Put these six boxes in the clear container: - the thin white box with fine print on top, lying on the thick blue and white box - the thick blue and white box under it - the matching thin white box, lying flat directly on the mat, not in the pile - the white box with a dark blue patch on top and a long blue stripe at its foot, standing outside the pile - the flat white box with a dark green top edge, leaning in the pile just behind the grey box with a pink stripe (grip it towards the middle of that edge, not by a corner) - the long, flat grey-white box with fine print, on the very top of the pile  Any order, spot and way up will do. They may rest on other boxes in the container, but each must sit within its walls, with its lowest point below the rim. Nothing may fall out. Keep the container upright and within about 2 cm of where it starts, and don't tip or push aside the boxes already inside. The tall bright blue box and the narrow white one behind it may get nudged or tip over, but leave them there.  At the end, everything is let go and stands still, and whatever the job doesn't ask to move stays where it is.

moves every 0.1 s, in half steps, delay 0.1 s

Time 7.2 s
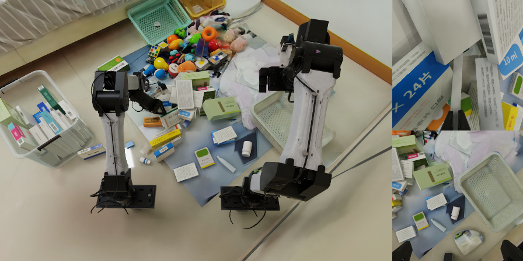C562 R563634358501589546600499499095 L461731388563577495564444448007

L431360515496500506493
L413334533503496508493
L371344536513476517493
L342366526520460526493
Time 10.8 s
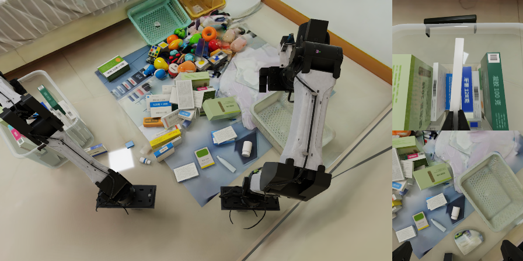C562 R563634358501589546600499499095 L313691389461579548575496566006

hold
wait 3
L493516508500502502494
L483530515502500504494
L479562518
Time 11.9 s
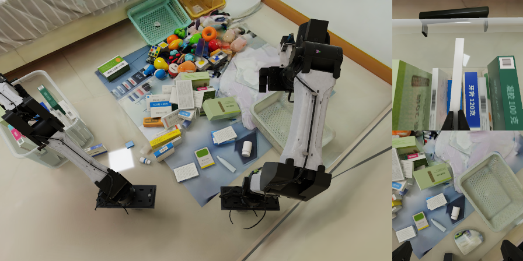C562 R563634358501589546600499499095 L309705391461579548575497566006

L504604502493500489494
L502572502496500494494
L500548504498500496494
L500534504
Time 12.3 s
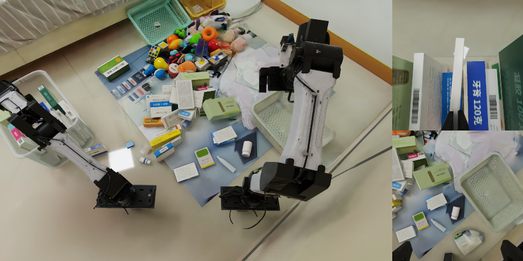C562 R563634358501589546600499499095 L310720390465582545575495567006

L500532504498500498494
L502526504
L504524502
L506520498
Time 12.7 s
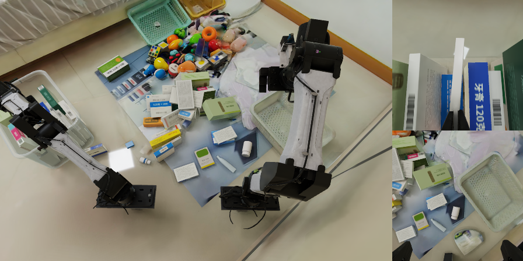C562 R563634358501589546600499499095 L309722391465582545575496566006

L508516499
L508516499
L508516499
L508516499
L508514499
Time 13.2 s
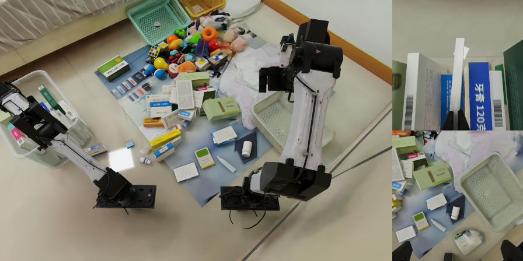C562 R563634358501589546600499499095 L309723391465582545575495566006

L506508498
hold
L502502500500500500518
L502502500500500500518
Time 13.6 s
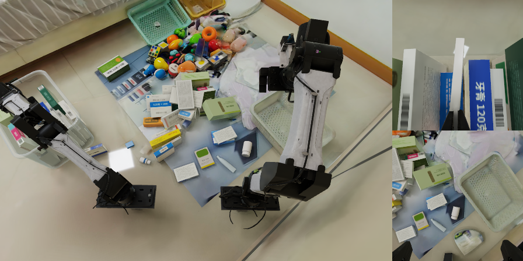C562 R563634358501589546600499499095 L310723391466583544575495567009

L502502500500500500514
hold
hold
hold
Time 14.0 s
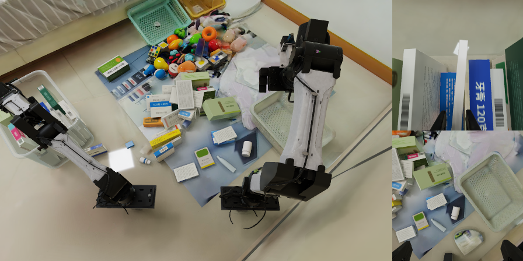C562 R563634358501589546600499499095 L310723390466583544574495567023

hold
hold
L498478500
L498458500504500504500
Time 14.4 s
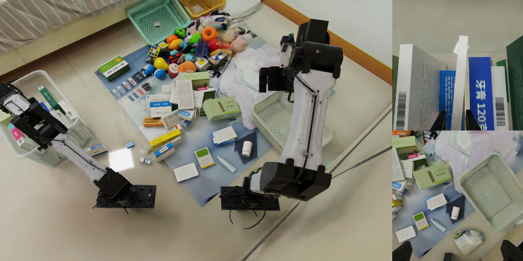C562 R563634358501589546600499499095 L310725390466583544574495567023

L504416494504500504500
L511370491506500506500
L504304494511500515500
L500264496515500519500
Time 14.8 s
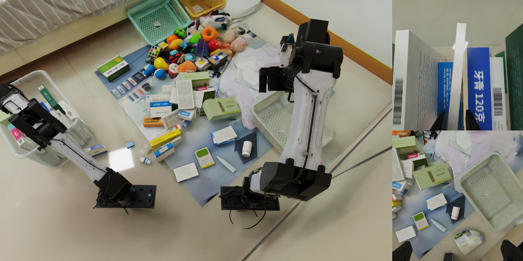C562 R563634358501589546600499499095 L313718388468584543574495567023

L517266489520486526500
L540294477524472526500
L582362454523452518500
L600402453527438516500
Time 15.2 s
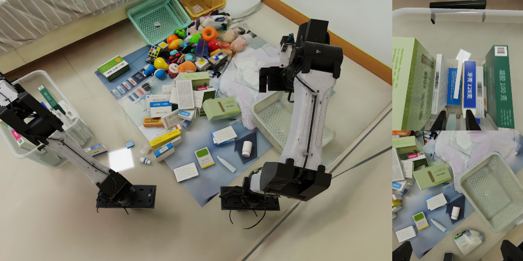C562 R563634358501589546600499499095 L319691383456578544568497574023

L624438451525434512500
L633452444523430512500
L631452436523426512500
L630450428523424512500
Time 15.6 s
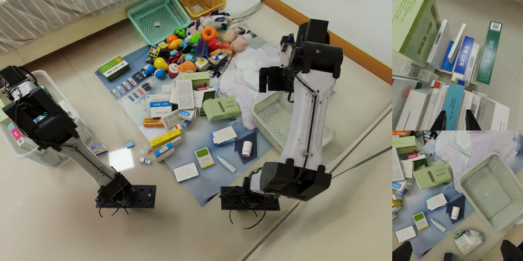C562 R563634358501589546600499499095 L346690374445577532545495589023

L628454424523422514500
L633466418521422514500
L635490414521420512500
L635510412521420510500
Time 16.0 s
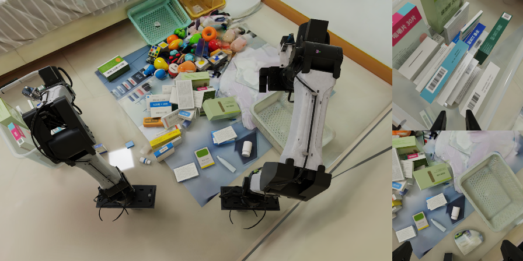C562 R563634358501589546600499499095 L370687367434572520516488598023

L621546419523420508500
L608570428525420508500
L582604444526422506500
L563632457524426504500
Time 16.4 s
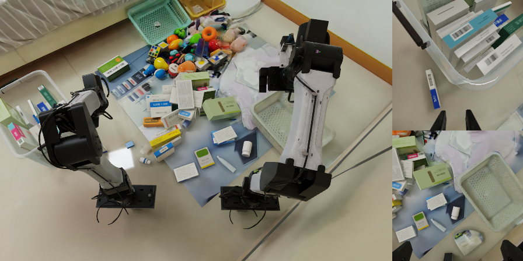C562 R563634358501589546600499499095 L390698361430571506485477596023

L532644472516446503500
L511638487516466505500
L487596483506482506500
L476560470494492506500
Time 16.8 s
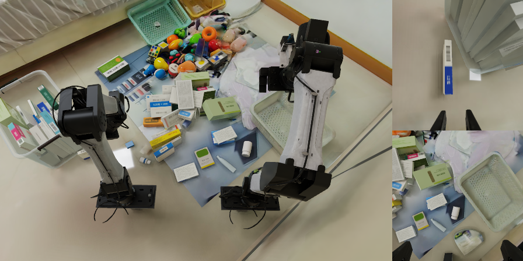C562 R563634358501589546600499499095 L395723357432573494467476591023

L476520476492494505500
L481504481492498505500
L491498485490500505500
L493496483490502505500
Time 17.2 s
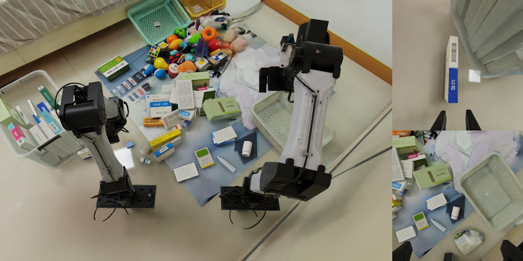C562 R563634358501589546600499499095 L393726356431572493464474590023

L494496479488500505500
L496496480488500505500
L496498480488500503500
L497498484490500501500
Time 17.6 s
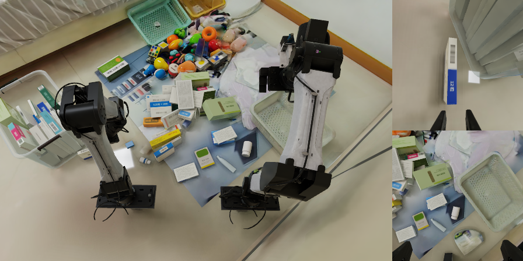C562 R563634358501589546600499499095 L392726355430571492465475590023

L499498488492500501500
L498500494
L500500498
hold
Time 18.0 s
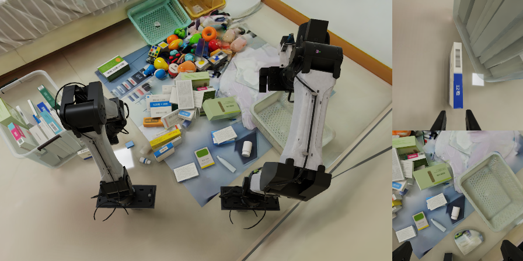C562 R563634358501589546600499499095 L392726353430570489465479591023

L500498504
L500498506
L500498506
L500498506
L500498506
L500498504
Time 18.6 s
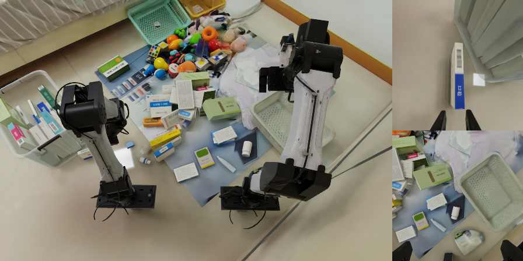C562 R563634358501589546600499499095 L392726353430570489465479591023

hold
hold
hold
L487512511504502500527
L473524518508504501527
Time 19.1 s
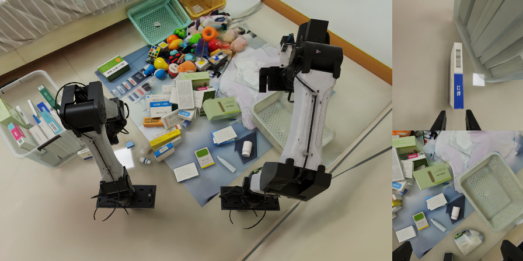C562 R563634358501589546600499499095 L392726354430570489465479591035

L461540513508504501514
L457550507504506500500
L462552497
L466550493500506498500
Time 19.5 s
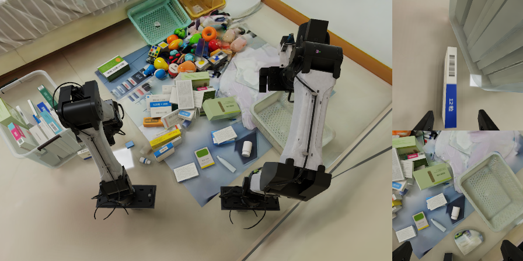C562 R563634358501589546600499499095 L385732354429570490464476590049

L474540496
L480534500
L488530497498504496500
L493532489496502496500
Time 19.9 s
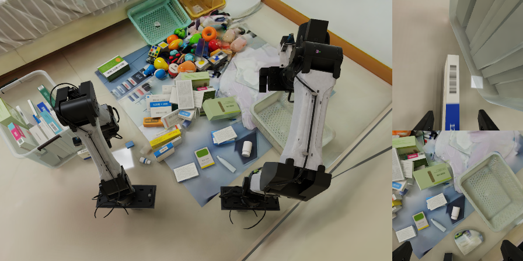C562 R563634358501589546600499499095 L380736353428569490465477591049

L499526490
L500518498
L502510502
L502510502
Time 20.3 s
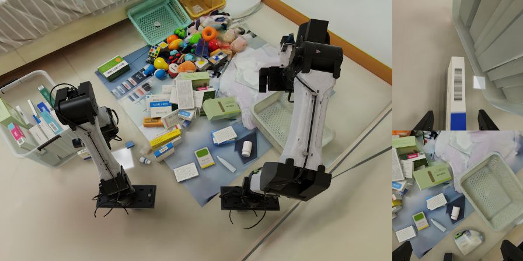C562 R563634358501589546600499499095 L380738351429569488464479591049

L504510502
L504510500
L504510500
L504508500
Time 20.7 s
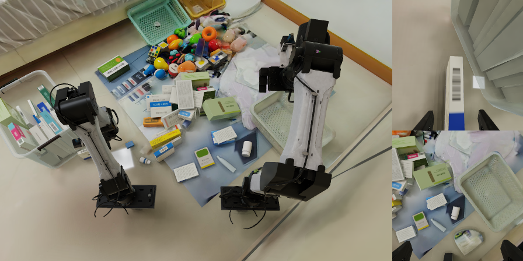C562 R563634358501589546600499499095 L379739352429570489465479591049

L504506498
L502502498
hold
hold
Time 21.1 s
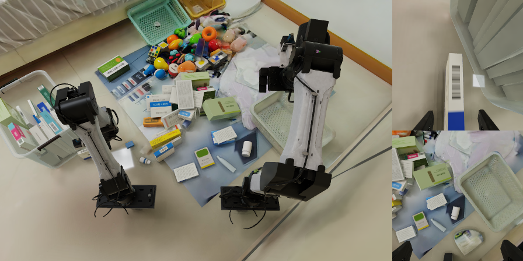C562 R563634358501589546600499499095 L380739352430570490465479591049

hold
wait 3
L500500498500500500460
L500500500500500500460
L500500500500500500469
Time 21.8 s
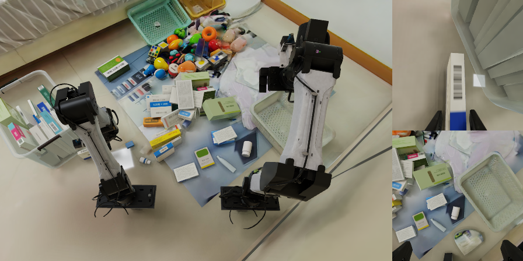C562 R563634358501589546600499499095 L380739351430571489465479591015

L500498502502500500485
L498498502502500500486
L498498502502500500486
hold
hold
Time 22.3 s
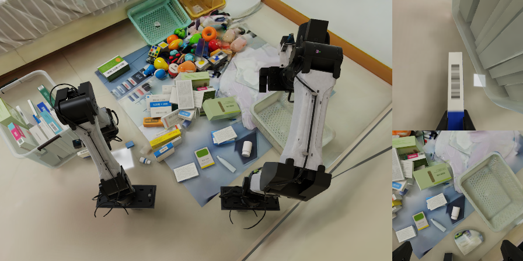C562 R563634358501589546600499499095 L380740351430571489465479591015

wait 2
L512488495498498500490
L523478490496494500490
L547448484492494499490
L566420481490492499490
L571384485488500499490
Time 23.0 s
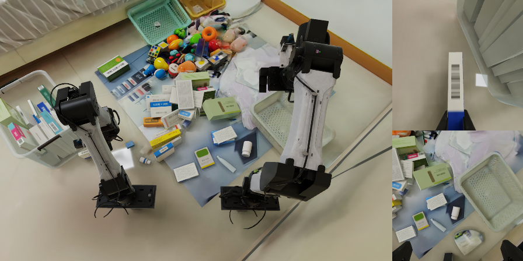C562 R563634358501589546600499499095 L385735351431572488464481591015

L569364483484506501490
L552342482480516500490
L538330481478526500490
L528322474478528502490
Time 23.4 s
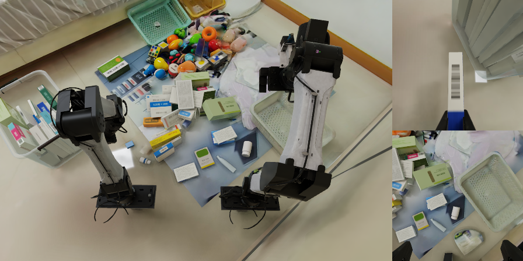C562 R563634358501589546600499499095 L395712353431572493472482594015

L526322470476532502490
L522324480474536502490
L515326489474540502490
L490340525478554504490
